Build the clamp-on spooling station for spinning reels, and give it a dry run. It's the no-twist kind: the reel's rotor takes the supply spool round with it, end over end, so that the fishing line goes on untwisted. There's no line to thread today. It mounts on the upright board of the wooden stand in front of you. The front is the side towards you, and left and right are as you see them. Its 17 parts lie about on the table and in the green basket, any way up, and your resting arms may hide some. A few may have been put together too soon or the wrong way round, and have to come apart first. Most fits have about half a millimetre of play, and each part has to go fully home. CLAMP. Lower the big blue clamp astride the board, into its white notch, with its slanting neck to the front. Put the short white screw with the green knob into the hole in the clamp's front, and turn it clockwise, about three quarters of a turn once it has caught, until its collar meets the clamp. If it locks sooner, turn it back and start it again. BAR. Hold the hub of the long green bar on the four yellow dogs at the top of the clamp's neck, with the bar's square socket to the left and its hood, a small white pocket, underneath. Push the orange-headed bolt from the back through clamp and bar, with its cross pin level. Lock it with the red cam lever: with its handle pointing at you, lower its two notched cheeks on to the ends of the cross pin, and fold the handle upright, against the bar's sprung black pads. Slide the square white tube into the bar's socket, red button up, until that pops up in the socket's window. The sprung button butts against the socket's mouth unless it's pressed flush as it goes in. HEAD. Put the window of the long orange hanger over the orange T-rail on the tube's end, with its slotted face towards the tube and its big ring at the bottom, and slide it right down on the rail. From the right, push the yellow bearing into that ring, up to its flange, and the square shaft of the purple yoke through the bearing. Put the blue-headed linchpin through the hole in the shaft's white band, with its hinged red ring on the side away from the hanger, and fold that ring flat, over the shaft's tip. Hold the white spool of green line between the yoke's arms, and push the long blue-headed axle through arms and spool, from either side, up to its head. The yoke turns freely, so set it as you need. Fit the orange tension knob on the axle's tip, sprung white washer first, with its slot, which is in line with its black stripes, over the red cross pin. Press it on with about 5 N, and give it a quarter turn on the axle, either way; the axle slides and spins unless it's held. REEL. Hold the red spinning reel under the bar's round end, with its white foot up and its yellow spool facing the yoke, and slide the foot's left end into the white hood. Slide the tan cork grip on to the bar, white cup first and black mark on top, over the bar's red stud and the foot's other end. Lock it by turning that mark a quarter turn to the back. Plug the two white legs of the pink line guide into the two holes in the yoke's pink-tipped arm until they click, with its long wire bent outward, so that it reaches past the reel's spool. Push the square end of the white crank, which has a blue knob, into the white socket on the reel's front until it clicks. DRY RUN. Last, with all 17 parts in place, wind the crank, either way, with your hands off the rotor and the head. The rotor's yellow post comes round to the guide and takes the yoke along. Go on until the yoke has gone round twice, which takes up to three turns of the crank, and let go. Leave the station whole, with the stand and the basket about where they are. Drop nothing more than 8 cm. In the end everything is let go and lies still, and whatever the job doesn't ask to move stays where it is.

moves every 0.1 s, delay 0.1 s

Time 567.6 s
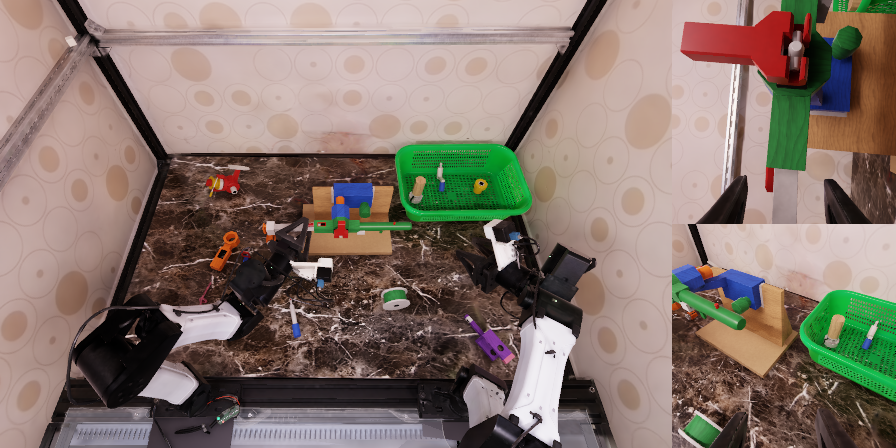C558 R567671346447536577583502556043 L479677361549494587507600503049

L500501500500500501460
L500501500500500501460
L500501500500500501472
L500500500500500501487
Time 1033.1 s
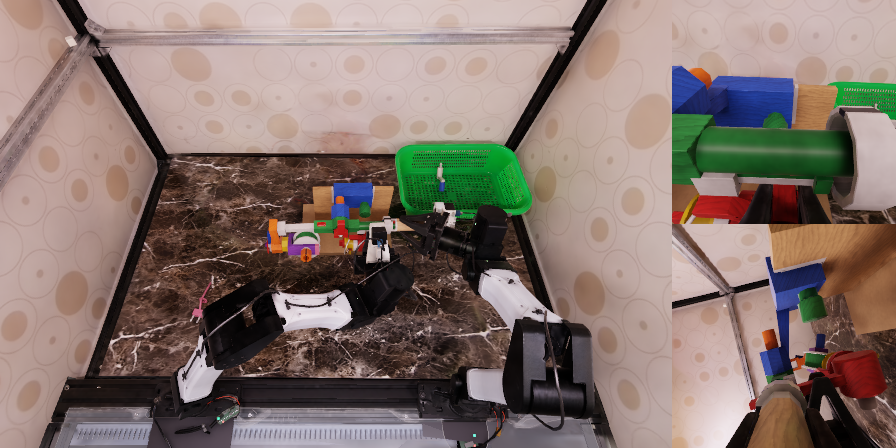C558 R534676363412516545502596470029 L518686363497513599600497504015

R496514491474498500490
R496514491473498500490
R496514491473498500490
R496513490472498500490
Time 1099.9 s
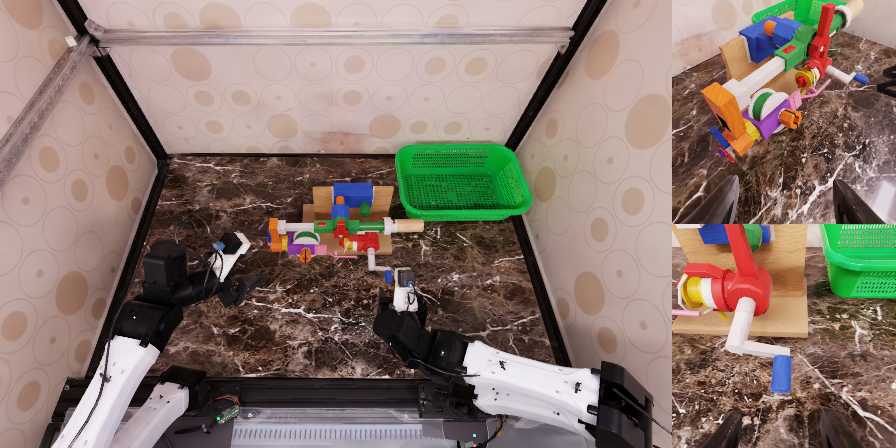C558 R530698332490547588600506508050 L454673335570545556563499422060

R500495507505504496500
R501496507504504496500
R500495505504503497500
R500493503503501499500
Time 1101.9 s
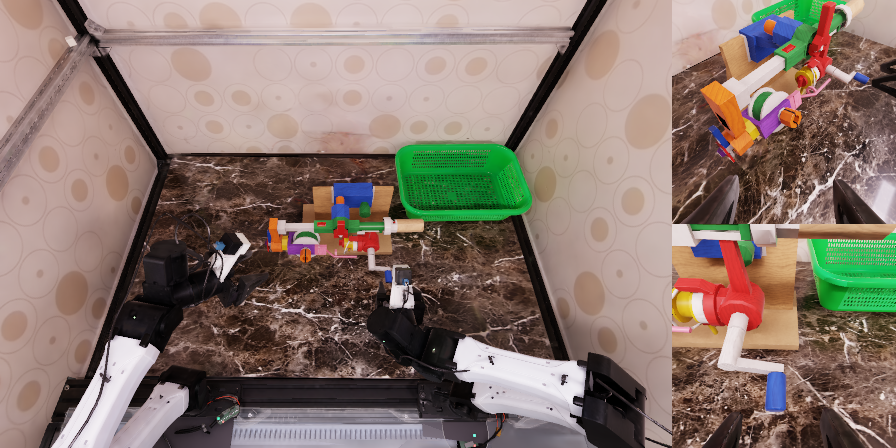C558 R530697334497542591600500503050 L454673335570545556563499422060

R494510500498498515500
R495512500498498516500
R494511500498498516500
R494510501498498516500
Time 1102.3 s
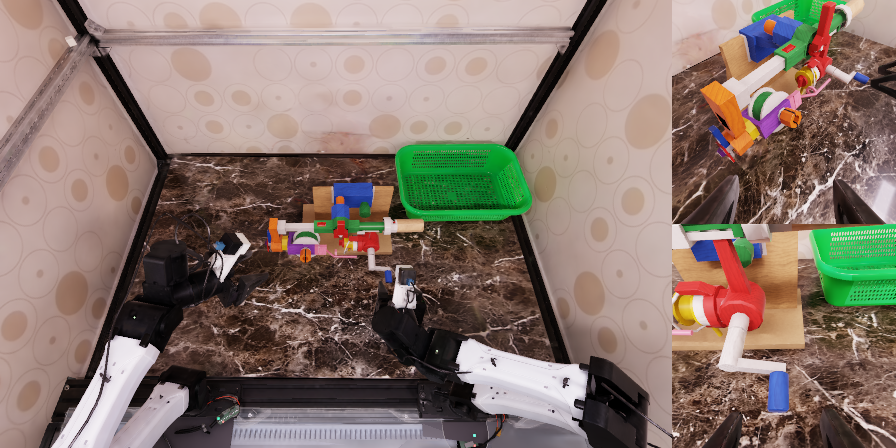C558 R530698335493542590599509504050 L454673335570545556563499422060

R493509501498498516500
R493509501499498516500
R493507501499497516500
R493506502500496515500
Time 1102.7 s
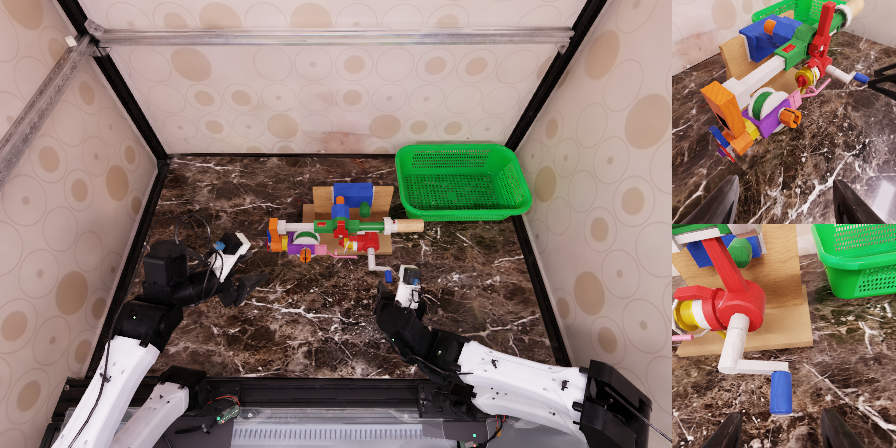C558 R529700336488542590598521504050 L454673335570545556563499422060

R494507504500497511500
R494510505499497506500
R495513505498497502500
R496512503498497501500
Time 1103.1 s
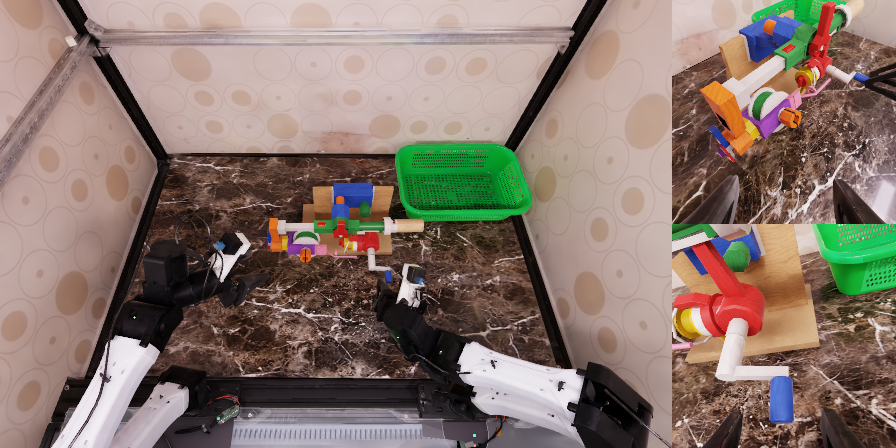C558 R529701337485540590596528504050 L454673335570545556563499422060

R497509504
R497506505499498501500
R497506506500499501500
R495505507
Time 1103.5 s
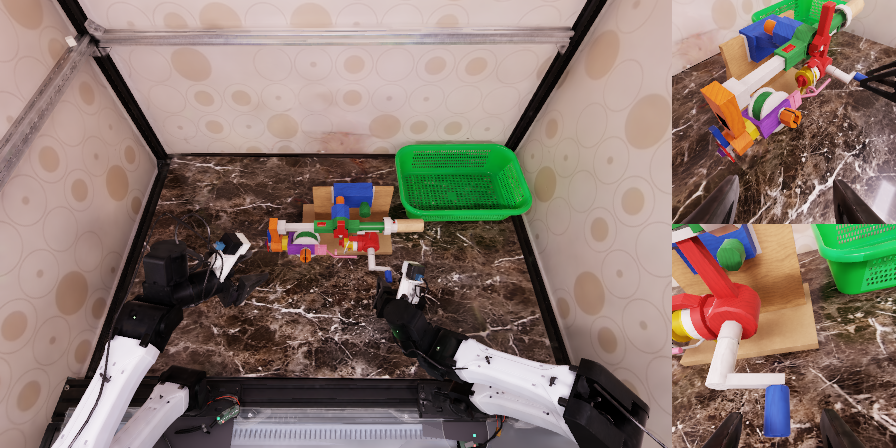C558 R529702339486541590596528503050 L454673335570545556563499422060

R495502505
R495500503
R494499501500498503500
R495500501500498502500
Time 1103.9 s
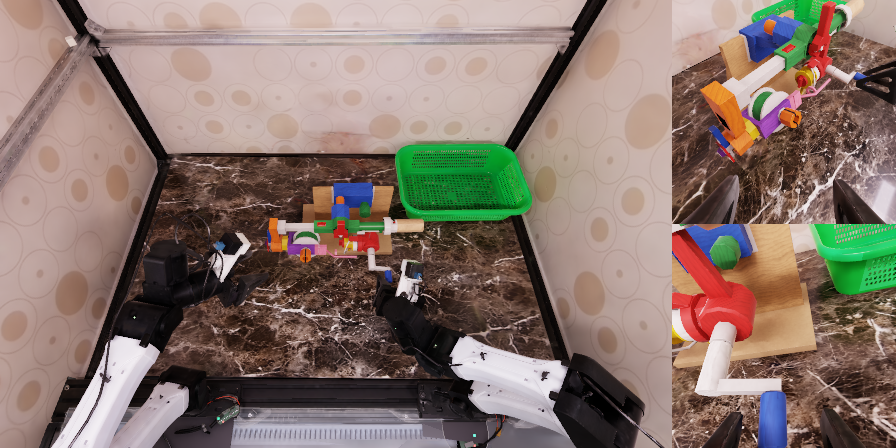C558 R529703341487541590596527502050 L454673335570545556563499422060

R495500501500498502500
R495500501500498502500
R495500501
R497500500
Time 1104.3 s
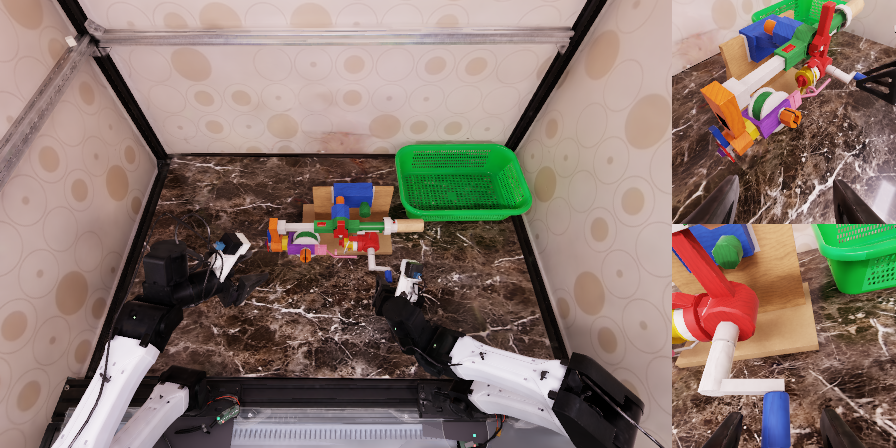C558 R529703341486541590596528503050 L454673335570545556563499422060

hold
hold
hold
hold
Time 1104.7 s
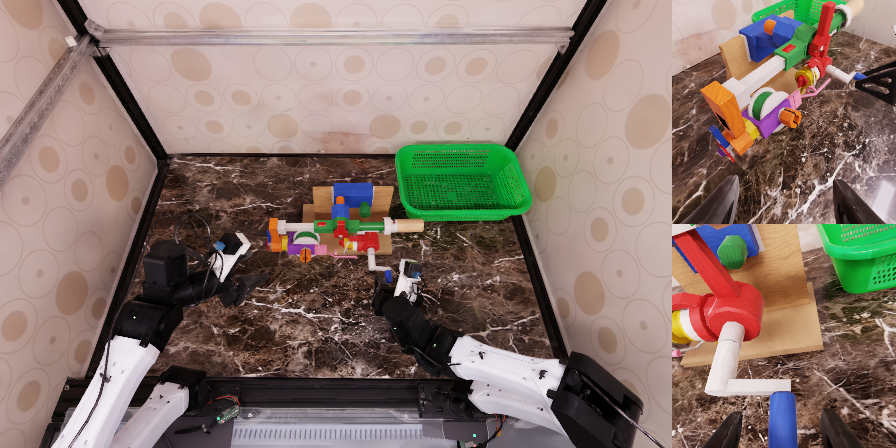C558 R528703341484541590596529504050 L454673335570545556563499422060

R501501500500500500495
R501501500500500500495
R501501500500500500492
R500501499500500500492
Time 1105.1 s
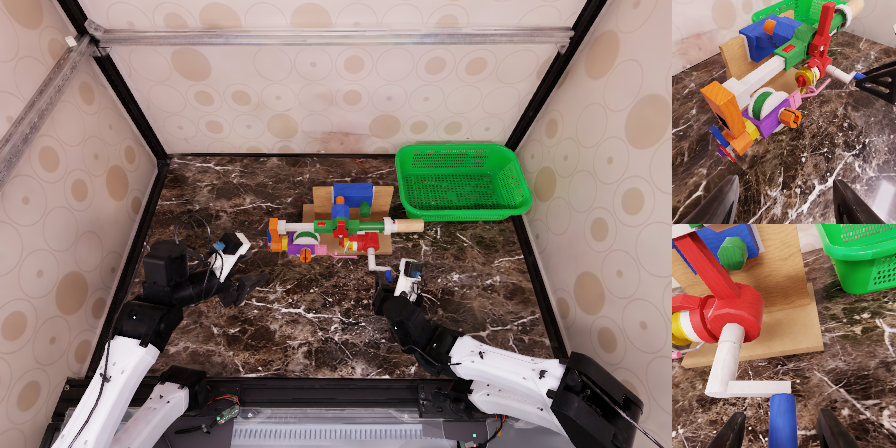C558 R528703341484541590596529504044 L454673335570545556563499422060

R501502499500500500492
R501502499500500500492
R501502499500500500492
R501502499499500499492
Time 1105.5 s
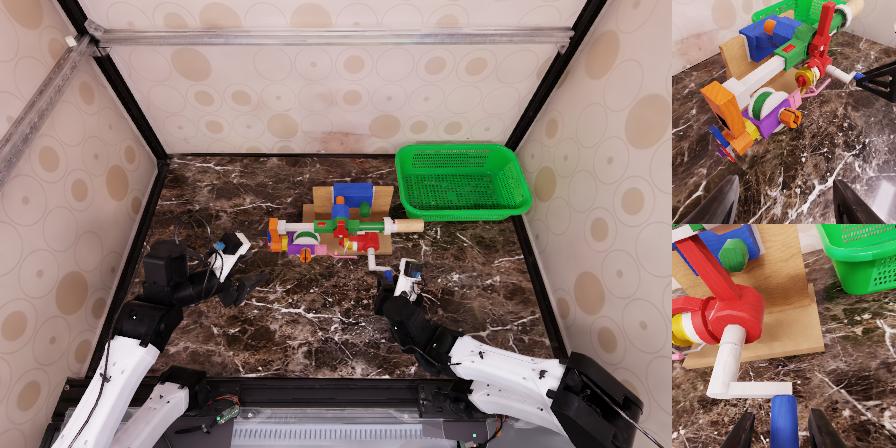C558 R528703341484540590595530504033 L454673335570545556563499422060

R501502499499500499492
R501502499499500499492
R501502499499500499492
R501502499499500499492
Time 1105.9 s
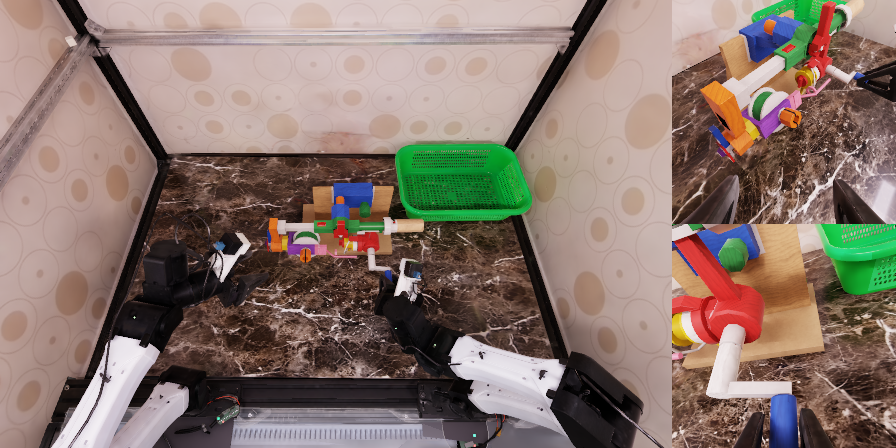C558 R528703341484540590595530504021 L454673335570545556563499422060

R501502499499500499492
R500501499500500500493
R500501500500500500493
R500501500500500500495
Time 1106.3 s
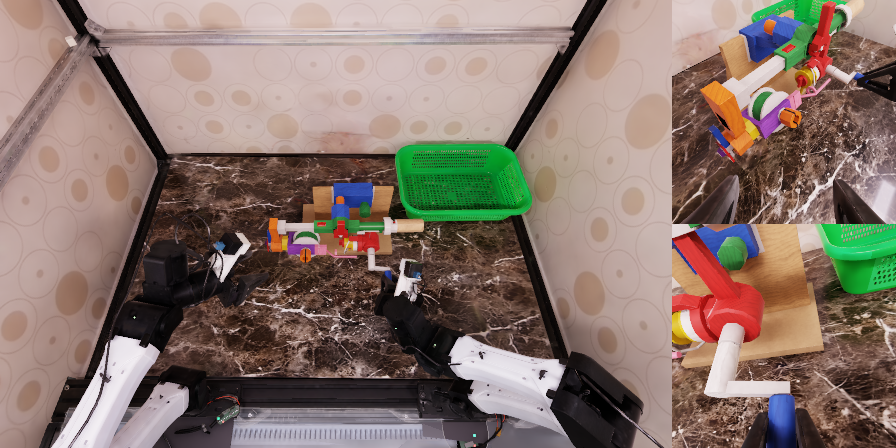C558 R528703341484540590596529504016 L454673335570545556563499422060

R501501500500500500506
hold
hold
hold
hold
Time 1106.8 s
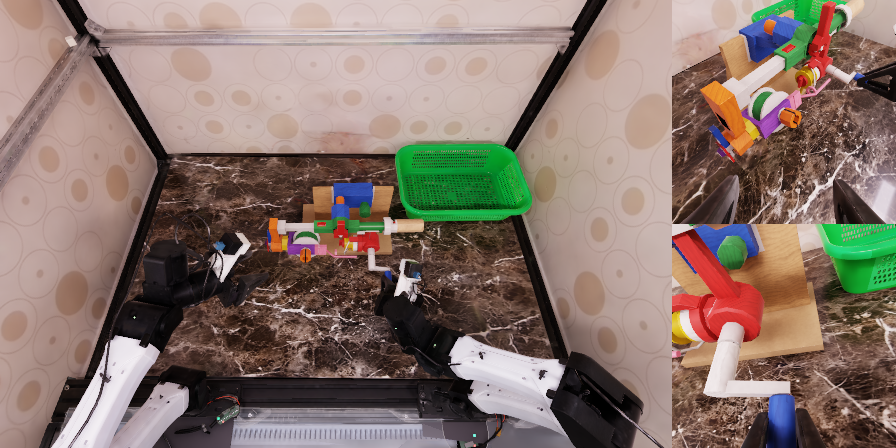C558 R528703341484541590596529504016 L454673335570545556563499422060

hold
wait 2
R497497501502501503500
R493495502505502506500
R491503502504503505500
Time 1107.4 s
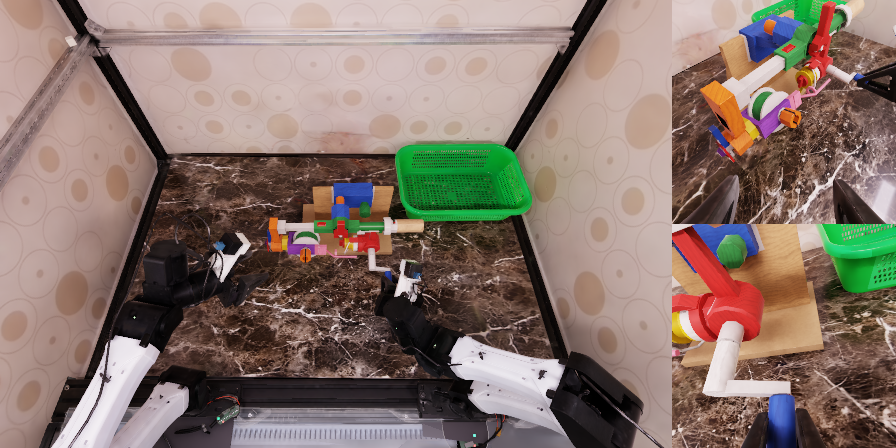C558 R528704341484540590595530504016 L454673335570545556563499422060

R490510502503505504500
R481511502501504503500
R475508502501503502500
R473505501499503500500
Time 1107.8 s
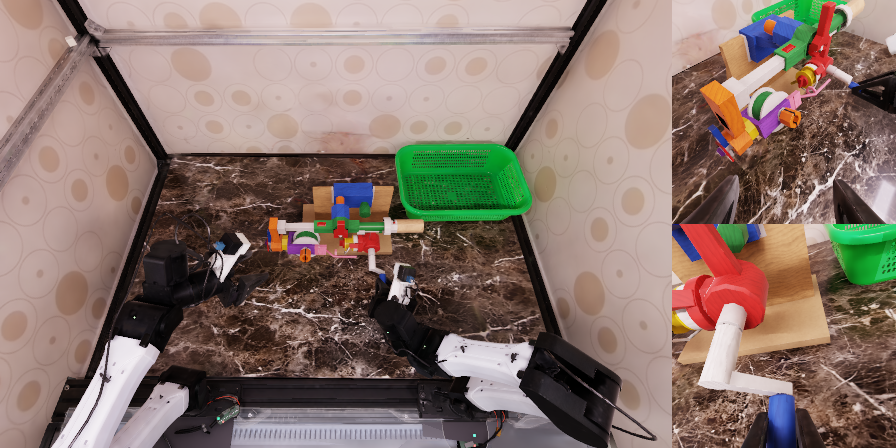C558 R524708341485540590596529503016 L454673335570545556563499422060

R473504499498502497500
R473498497498501497500
R473493496499501497500
R476484497
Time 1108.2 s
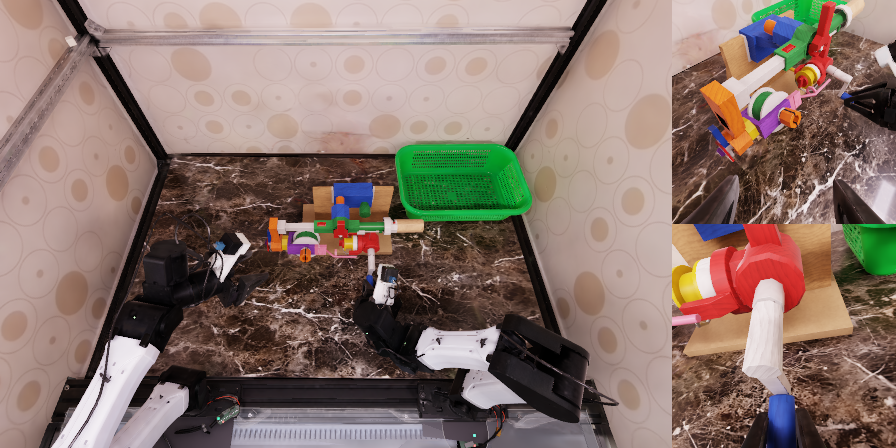C558 R515710341486543589597526503016 L454673335570545556563499422060

R479476497500501499500
R485471498
R490467498
R497463499501501501500
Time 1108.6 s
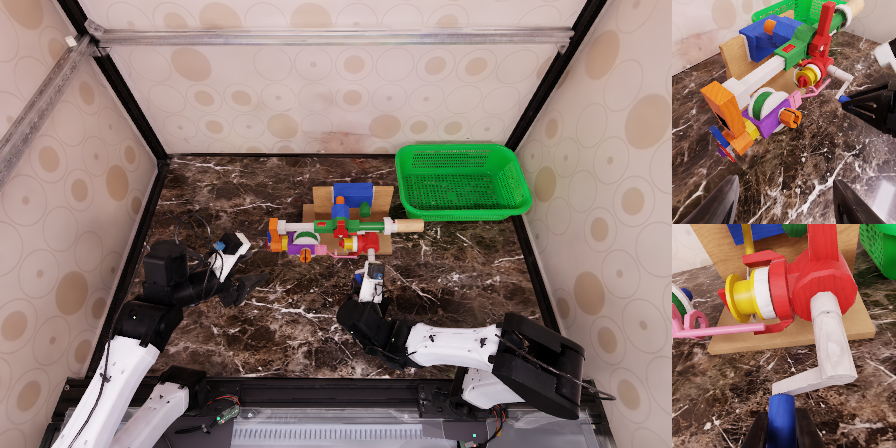C558 R509705340485544589597525504016 L454673335570545556563499422060

R503462501
R510464501502501501500
R513467502501500501500
R519478500
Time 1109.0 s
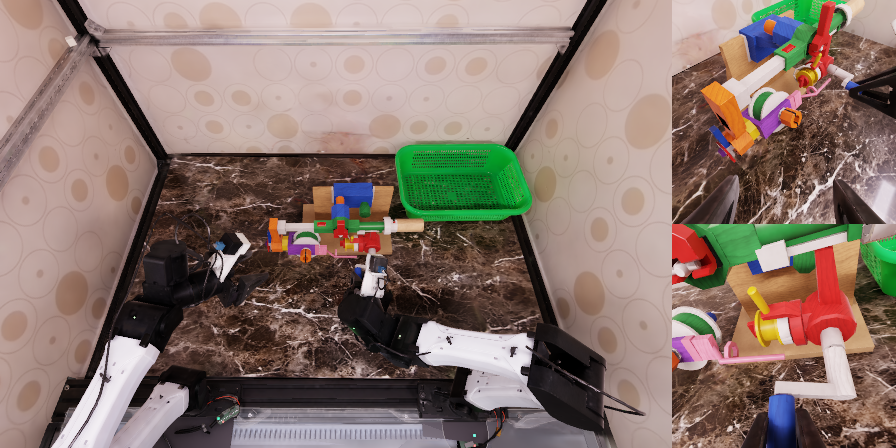C558 R510694339483542589596528505016 L454673335570545556563499422060

R524487500500499498500
R525493500500499499500
R526497500501498500500
R523499502502499501500
